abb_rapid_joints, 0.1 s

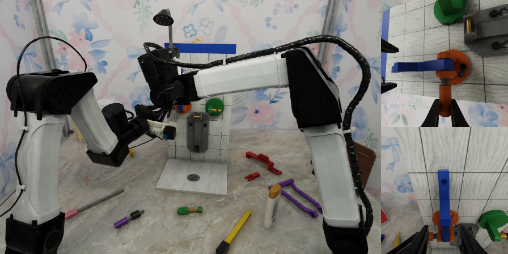R joints 57 112 97 -9 65 22, 397 38 296, 97 -16 -19, -17 -99 0, 41. L joints -20 109 41 84 22 95, 428 87 225, 72 -65 25, 30 -4 -95, 14. Camera -317 18 484, 92 -2 -40, -2 -100 1
T_ROB_R: MoveAbsJ [57.1,111.7,96.7,-9.3,64.9,22.4], vmax, fine, tool0;
T_ROB_R: g_MoveTo 40.7;
T_ROB_L: MoveAbsJ [-19.5,109.1,41.4,83.6,22.1,94.6], vmax, fine, tool0;
T_ROB_L: g_MoveTo 13.9;

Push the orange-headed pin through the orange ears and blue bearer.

T_ROB_R: g_MoveTo 40.9;
T_ROB_L: MoveAbsJ [-19.2,108.5,41.4,82.6,23.2,94.6], vmax, fine, tool0;
T_ROB_L: g_MoveTo 33.7;
